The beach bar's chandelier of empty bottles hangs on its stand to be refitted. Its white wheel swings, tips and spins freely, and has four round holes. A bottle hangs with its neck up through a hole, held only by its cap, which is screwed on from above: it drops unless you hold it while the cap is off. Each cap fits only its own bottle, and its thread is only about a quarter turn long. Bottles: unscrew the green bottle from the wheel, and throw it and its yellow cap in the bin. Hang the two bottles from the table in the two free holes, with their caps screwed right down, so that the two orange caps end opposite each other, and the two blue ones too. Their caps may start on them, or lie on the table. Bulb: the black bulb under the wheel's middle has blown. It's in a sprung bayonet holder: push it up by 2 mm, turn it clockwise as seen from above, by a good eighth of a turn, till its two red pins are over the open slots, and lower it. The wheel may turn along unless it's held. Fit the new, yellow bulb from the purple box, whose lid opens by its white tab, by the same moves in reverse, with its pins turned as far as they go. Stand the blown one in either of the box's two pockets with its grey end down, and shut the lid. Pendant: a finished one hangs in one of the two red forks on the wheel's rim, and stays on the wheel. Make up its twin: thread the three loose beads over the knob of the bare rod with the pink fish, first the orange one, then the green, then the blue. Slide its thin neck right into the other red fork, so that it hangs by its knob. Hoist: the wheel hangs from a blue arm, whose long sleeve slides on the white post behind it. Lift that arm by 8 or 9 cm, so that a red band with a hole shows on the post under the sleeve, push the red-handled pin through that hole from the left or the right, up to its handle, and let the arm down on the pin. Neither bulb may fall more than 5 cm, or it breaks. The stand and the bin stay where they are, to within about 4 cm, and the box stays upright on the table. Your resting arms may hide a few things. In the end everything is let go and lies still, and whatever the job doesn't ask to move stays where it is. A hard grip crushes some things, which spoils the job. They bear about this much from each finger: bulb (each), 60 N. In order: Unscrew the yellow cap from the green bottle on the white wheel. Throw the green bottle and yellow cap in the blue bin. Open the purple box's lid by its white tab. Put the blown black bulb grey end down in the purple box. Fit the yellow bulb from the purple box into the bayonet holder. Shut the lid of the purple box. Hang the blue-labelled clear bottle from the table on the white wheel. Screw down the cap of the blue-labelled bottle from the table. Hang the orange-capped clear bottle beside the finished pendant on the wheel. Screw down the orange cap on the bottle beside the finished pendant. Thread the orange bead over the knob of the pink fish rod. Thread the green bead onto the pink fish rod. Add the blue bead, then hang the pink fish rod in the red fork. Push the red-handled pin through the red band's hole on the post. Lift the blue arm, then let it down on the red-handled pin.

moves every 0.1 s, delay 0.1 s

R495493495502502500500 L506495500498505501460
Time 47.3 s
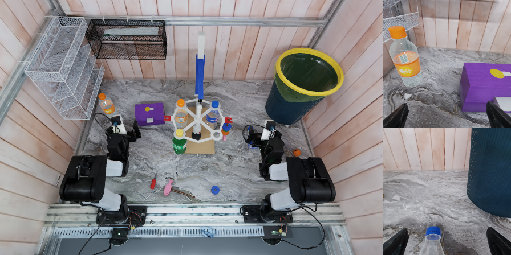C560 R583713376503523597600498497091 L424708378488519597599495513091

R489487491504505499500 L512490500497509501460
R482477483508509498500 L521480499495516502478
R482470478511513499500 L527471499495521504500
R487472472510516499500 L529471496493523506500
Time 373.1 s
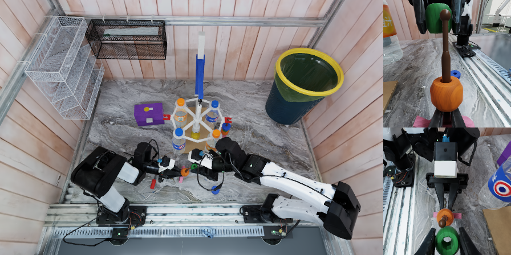C560 R501696319418556509511500599025 L493715317598512484483501401008

R498489500503498506500 L501504502
R503493499503498506500 L501504502
R507498499503498505500 L500505502498498502494
R512502499502498503500 L500505502498498502494
R510504500 L500505502498498502494
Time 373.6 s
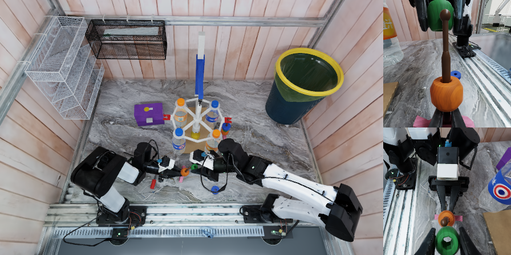C560 R501695318415551509510499600025 L493715317598512484484502401008

R508506501 L500504500497499502494
R508505501500501496500 L500502498
R510503502499502494500 L500501497
R511499502499503494500 L500499498
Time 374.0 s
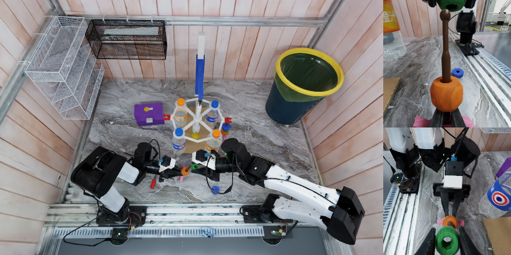C560 R501692317412546507507498600025 L493716318598514486486500401008

R510496503499503493500 L500499498
R505497504499503493500 L500498498
R501501505498503493500 L500498498
R499507504498503492500 L500498498
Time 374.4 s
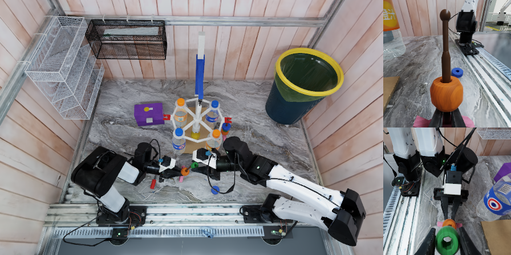C560 R501687318411544508507496600025 L493717318598514486486499401008

R498512505497504491500 L500498498
R500512505497504491500 L500498499
R503511507498505492500
R505511507498506492500
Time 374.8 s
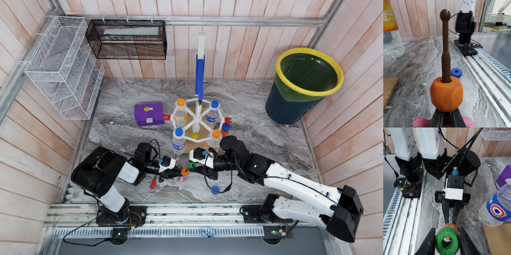C560 R498687317411545506505497600025 L493716318598514485485499401008

R505514507498505492500
R505516507499505492500
R504518508499505493500
R504519508499505493500
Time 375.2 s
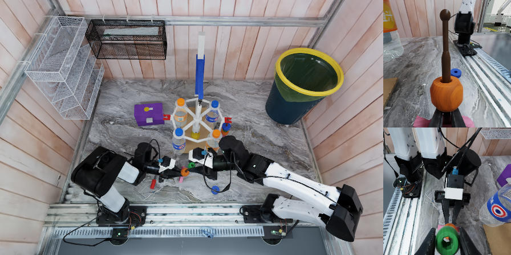C560 R498687317411546505505498600025 L493716317598513485485499401008

R504519507499505493500
R506521506498505492500
R507521506498505491500
R508522506498506491500
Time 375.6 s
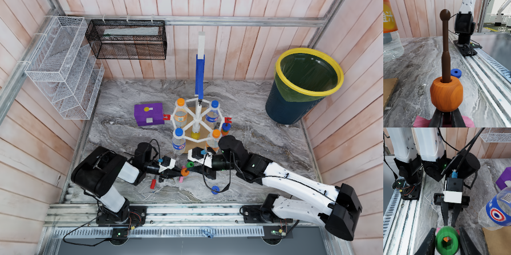C560 R497687318410544506505497600025 L493716317598513485485499401008

R508522506498506491500
R508521506498505491500
R508519504497504492500
R507515502498503493500
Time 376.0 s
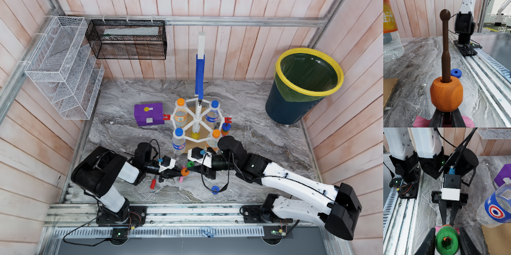C560 R497689319412546508507497600025 L493716318598513485485499401008

R506511501498502495500
R504506500499501497500
R502502500
hold
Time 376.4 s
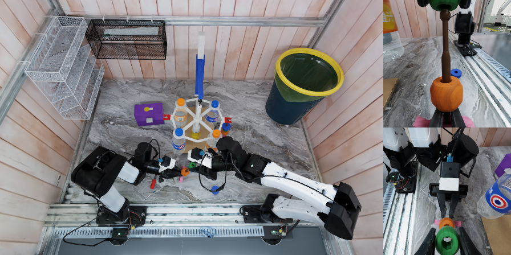C560 R499692319415551509509498600025 L493716318598513485485499401008

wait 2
R499498500
R499498500
R499498500
R499498499
R499498500
R499498500
hold
R499498500
R499498500
R499498500
hold
R498498500
R497498500
R497498500
R497498501
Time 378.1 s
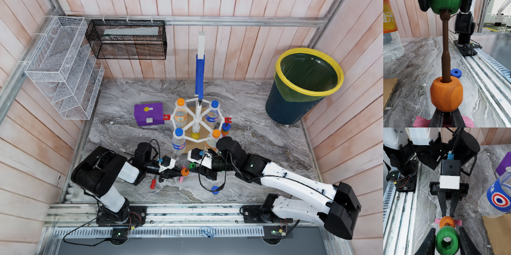C560 R499693319415552509509498600025 L493716318598513485485499401008

R498497501
R498497501
R498499501
R498500501
R498501501
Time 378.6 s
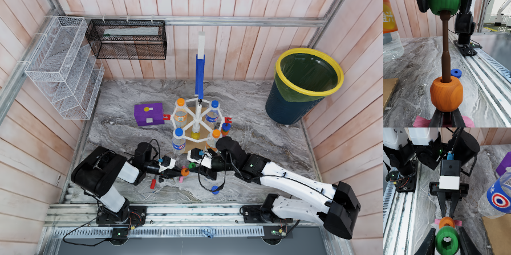C560 R499693319415552509509498600025 L493716318598513485485499401008

R498503501
R498505500
R498507500
R499508499
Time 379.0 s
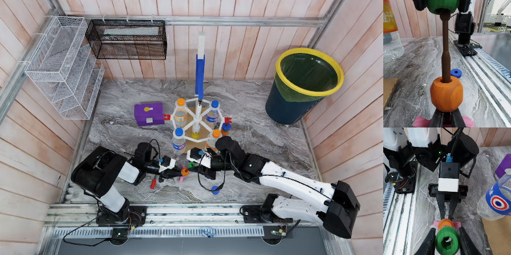C560 R498693319414551509509498600025 L493716318598513485485499401008

R499510499
R499509499
R499509499
R499509499
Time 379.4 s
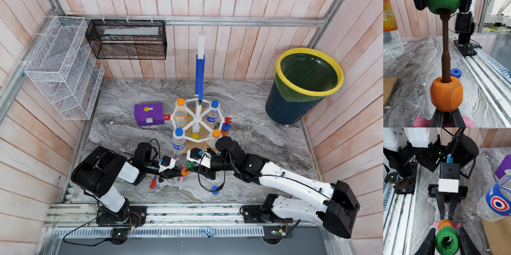C560 R498693319414550509509497600025 L493716318598513485485498401008

R499508499
R500509499
R500509499
R500509499
R500508499
R500508499
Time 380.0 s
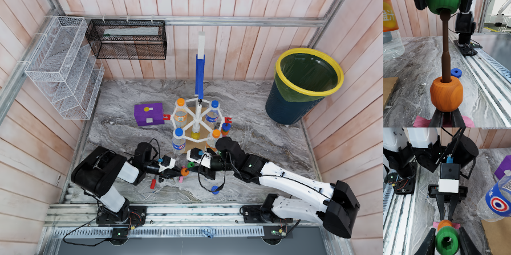C560 R498693320414550509509497600025 L492716318598513485485498401008

R502508497
R505507496
R505507496
R504507497
R504504497
R503503498
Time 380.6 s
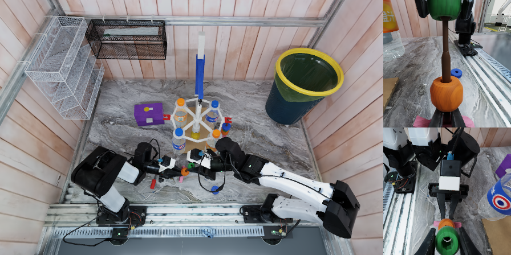C560 R498694319414550509509497600025 L493716318598513485485499401008

R503503498
R503503498
R503503498
R503503498
R503503499
R503503499
R502502500
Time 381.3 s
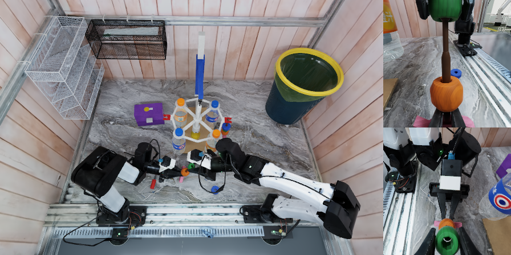C560 R498694319414550509508497600025 L493716317598513485485499401008

R502502500
R502503500
R502502500
R502502500
R502503500
R502502500
R501502500
R501502500
R501502500
R501502500
R501502500
R501502499
R501502499
R501502499
R498506501
R496510501
R494514501
R493518502
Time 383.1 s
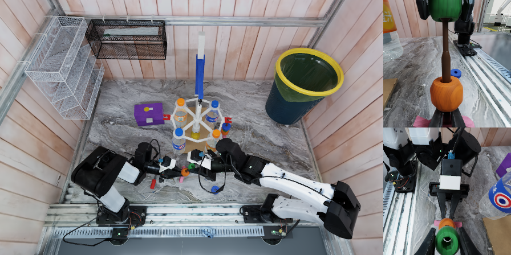C560 R498694319414550509509498600025 L493716317598513484484499401008

R492519501
R492518502
R492518501
R492518501
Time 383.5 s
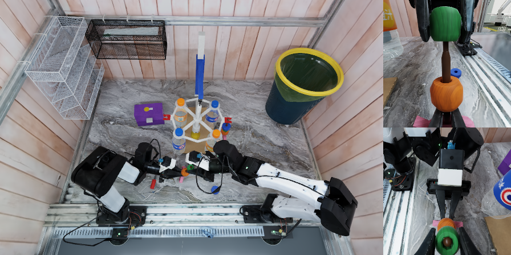C560 R497699319415552509510498600025 L493716317598514485485498401008

R493512501
R494507501
R496505500500500501514
R496505500500500501514
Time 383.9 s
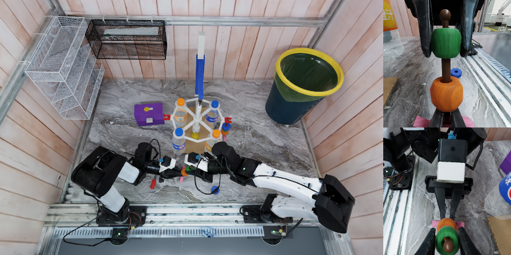C560 R496702319415552509510498600027 L493716318598514485485498401008

R496503500500499501511
R492495502502499504500
R492491503503499505500 L500502499
R492489503503499506500
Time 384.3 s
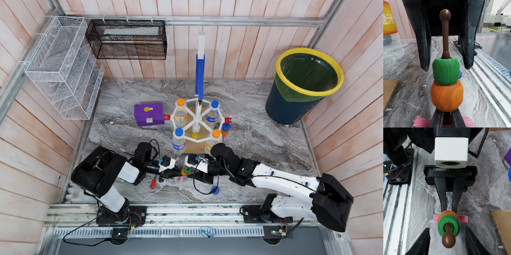C560 R498706318417555508510500599039 L493716318598513485484500401008

R504484501503499505500 L500502499
R518481499502499503500 L500502499
R530493492501496498517
R537509487500493493517
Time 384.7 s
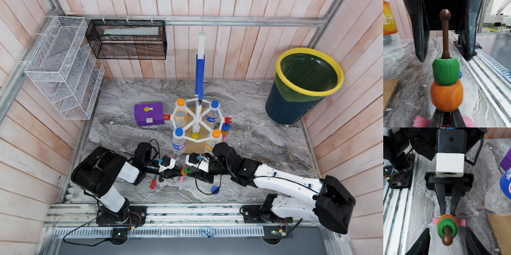C560 R498701319415551510511498599043 L493716318598513485484500401008

R535525482498491489509
R534537479497490485500
R533539478497489485500
R532536479498489486500
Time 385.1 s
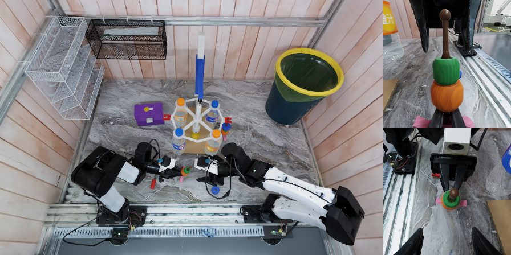C560 R508706316419558506505497600055 L493716318598513485484500401008

R532535479498489487500
R530532480498490488500
R528528481498491490500
R524524483498492491500
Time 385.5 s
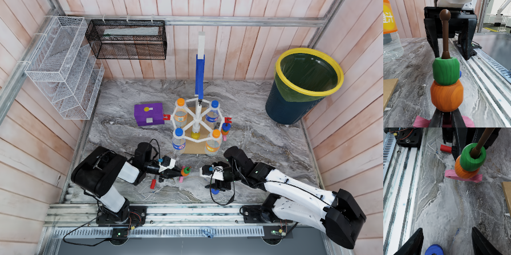C560 R516716312426568500497497600055 L493716317598513484484499401008

R518517487498493494500
R515514488498494495500
R514512489498495495500
R514512488497495495500
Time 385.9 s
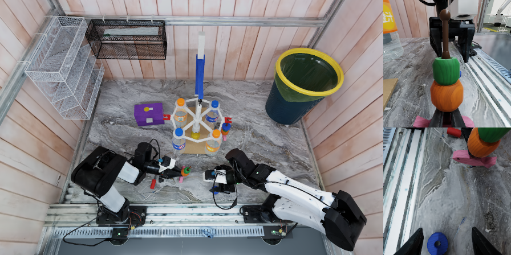C560 R521721310430572497493497600055 L493716317598513484484499401008

R514511489497496495500
R514511490497496496500
R513511490497497496500
R513511490497497496500
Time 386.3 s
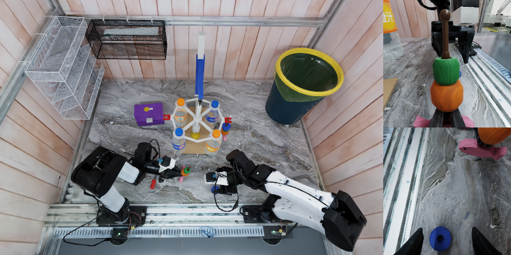C560 R523723309433574496490497599055 L493716317598513484485499401008

R511509490497497496500
R510507491497497497500
R508505492497498498500
R508505493497498498500
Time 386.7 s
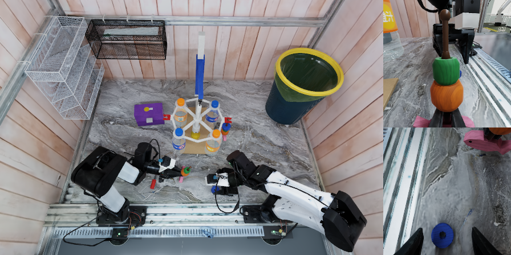C560 R524725308434575495489497599055 L493716317598513485485499401008

R507504493496499498500
R507504493496499498500
R505503493497499498500
R503502494497499499500
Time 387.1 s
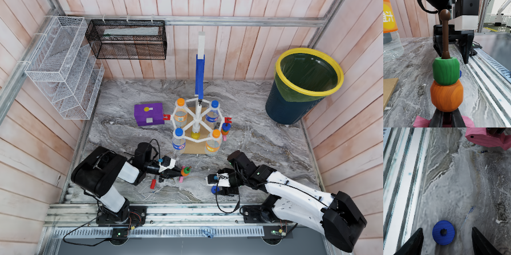C560 R526726308436576494488498599055 L493716317598513485485499401008

R502501496
R501500498
hold
hold
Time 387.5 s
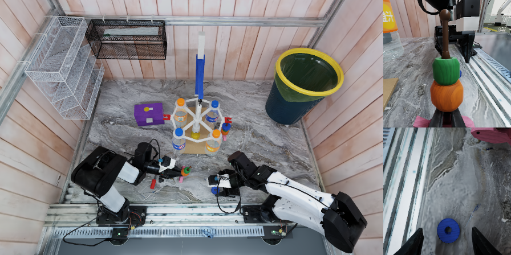C560 R526726306436576492488500599055 L493716317598513485485499401008

hold
hold
R499507501
R500514501
R500518501
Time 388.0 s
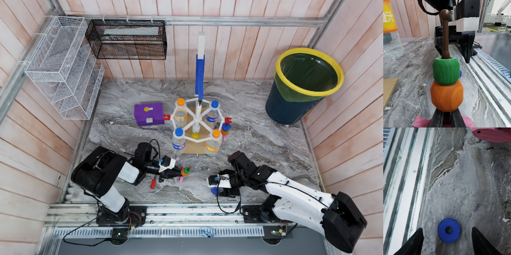C560 R527727306436576491488501599055 L493716317598513485485499401008

R498516503
R496511505503500503500
R494505506504500503500
R495504506503499503500
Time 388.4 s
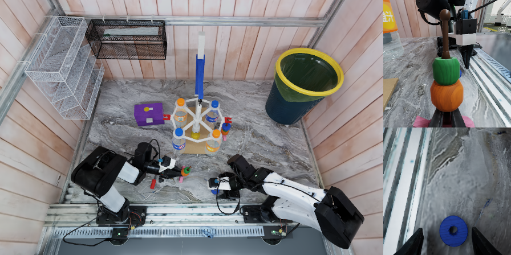C560 R528733305437577490488503599055 L493716317598513485485499401008

R495504506503499502500
R497507504
R497508503
R497507503
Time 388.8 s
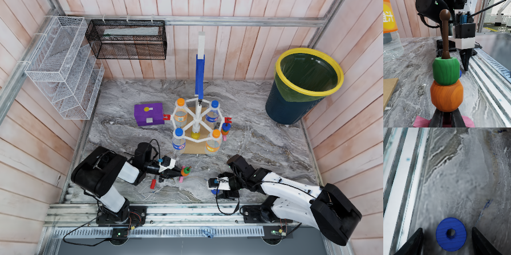C560 R527735306437577491487502599055 L493716317598513485485499401008

R497504504
R497501504
R498501503
R498501502
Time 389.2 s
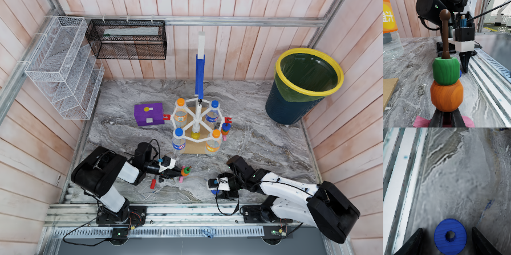C560 R527736306436577491487501599055 L493716317598513485485499401008

R498501502501501501494
R499501501501501501494
R500501501500500500488
R500501501500501499488
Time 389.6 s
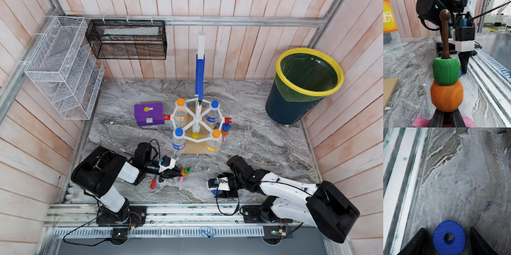C560 R526736306435576491487500599048 L493716317598513485485499401008

R501501501500501499488
R501501502501501499488
R501501502501501499488
R501501502501501499488
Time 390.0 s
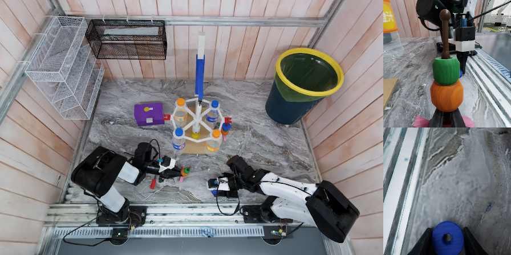C560 R526736306435575491486500599035 L493716317598513485485499401008

R501501502501501499494
R501501502501501499494
R501501502501501499494
R501501501501501499504
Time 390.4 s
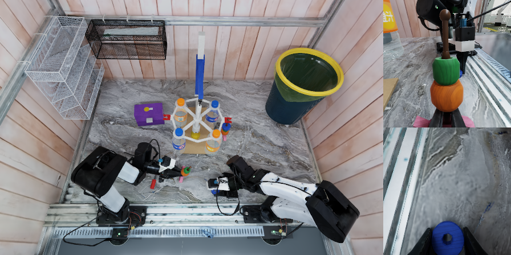C560 R526736306435575491487500599035 L493716317598513485485499401007

hold
R501501501
hold
hold
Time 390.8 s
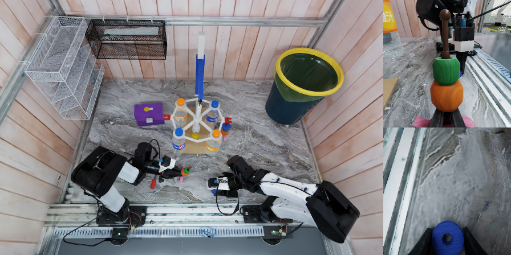C560 R526736307435576492488499599035 L493716317598513485485499401007

hold
R501487500
R500473500
R492454504499502504500
R482439508499503509500
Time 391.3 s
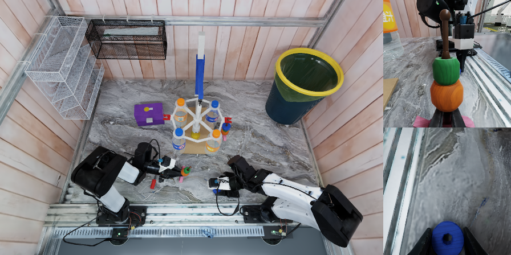C560 R527733308436577495489498599035 L493716317598513485485499401007

R477434509498505512500
R476435507496506513500
R475434507495507514500
R474431508495508516500
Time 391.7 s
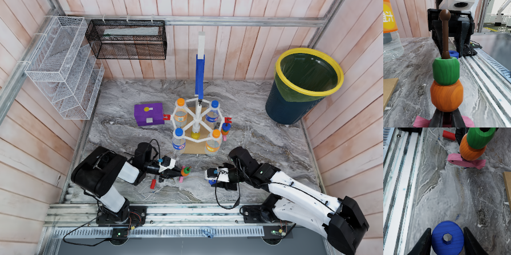C560 R521715313428570502496494600035 L493716317598513485485499401008

R474431509496508517500
R474432510497508518500
R474445509498506515500
R472455508499504513500
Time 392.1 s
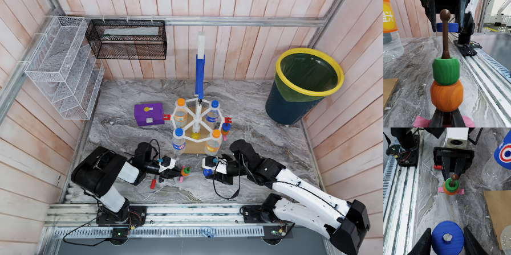C560 R515699316421561507507496600035 L493716317598513485485499401008

R470466506500502511500
R469473506500501509500
R475474506502500509500
R476474506503500509500
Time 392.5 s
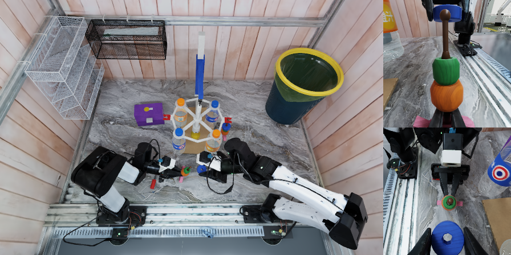C560 R508696317419559508510500600035 L493716317598513485485499401008

R477473506503499509500
R476474504503498509500
R478474504503498509500
R483474503504498509500
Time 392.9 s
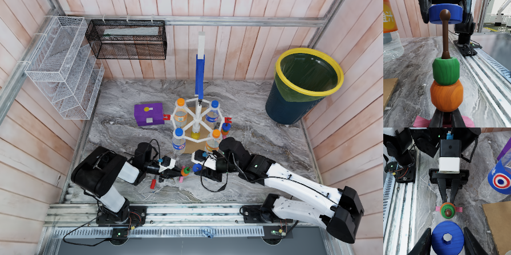C560 R504696318419558509511500599035 L493716317598513485485499401008

R486473503504498509500
R486476503504498509500
R485479503503498509500
R484481502503498509500
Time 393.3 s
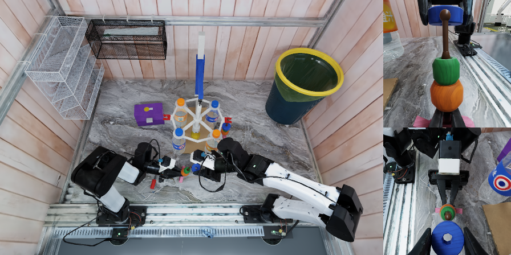C560 R504696318419558509511500599035 L493716317598513485485499401008

R484484502504498509500
R484482502504497509500
R485482501504497509500
R485480501503496510500
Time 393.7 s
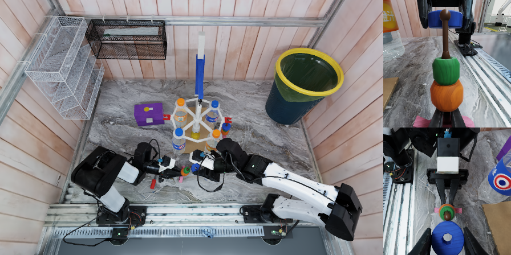C560 R503697318420559510513500599035 L492716318598513485485499401008

R486479501504496510500
R486479501504496510500
R486479501504496510500
R486479501504496510500
R486480501504497510500
R492484500504497510500
R498488500503497510500
R504492499503496509500
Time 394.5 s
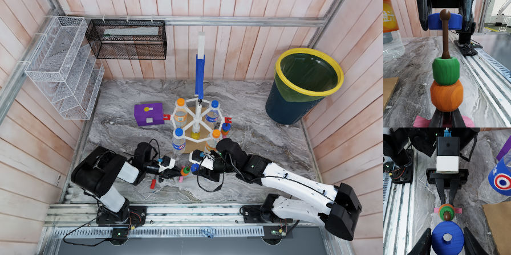C560 R503697318419558510512499599035 L492716318598513485485499401008

R510494497503496508500
R509495498502497506500
R505495497502497504500
R502488497501497503500
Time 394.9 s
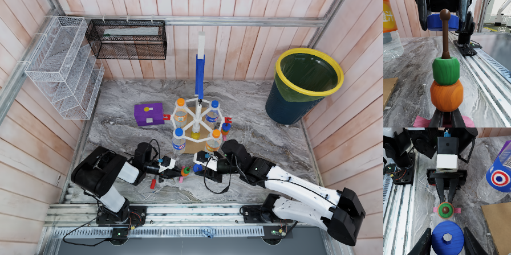C560 R505697318416554511512499599035 L493716317598513485485499401008

R504484497501497502500
R504479497501498502500
R504474497
R498475498501498502500
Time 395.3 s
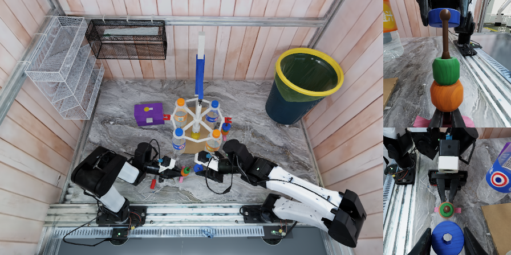C560 R506696318416553510511498599035 L493716317598513485485499401008

R494481498
R491487498
R489491499
R488490501
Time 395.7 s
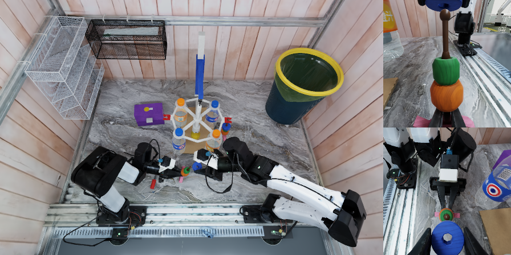C560 R504692318415552509510498599035 L493716317598513485485499401008

R489488503
R491486503
R494486503
R495486503502501503500
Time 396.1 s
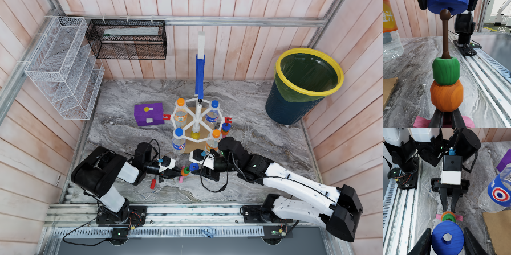C560 R501693318416554508509499600035 L493716317598513485485499401008

R496489503502501503500
R495492503502500503500
R495495503
R495499503
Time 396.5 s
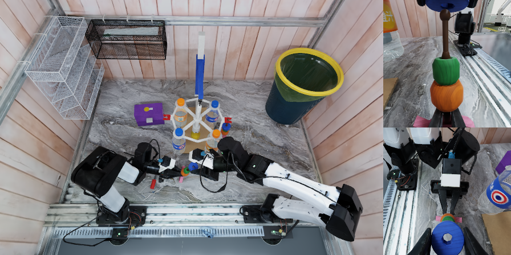C560 R501692318416553509509498600035 L493716317598513485485499401008

R496499502
R498499501
hold
hold
